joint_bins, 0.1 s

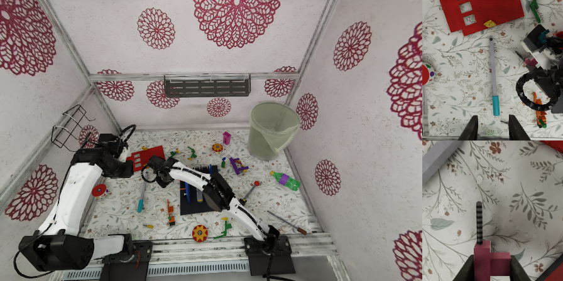R joints 56 151 139 -59 2 12, 326 182 39, 22 25 -94, 72 -70 -2, 35. L joints 0 76 79 -75 0 -1, 270 303 233, 31 0 -95, 0 -100 0, 30. Camera -116 -46 884, 65 -3 -76, -4 -100 0

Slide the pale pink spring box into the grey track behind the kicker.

128 129 128 128 128 128 0 128 128 128 128 128 128 80
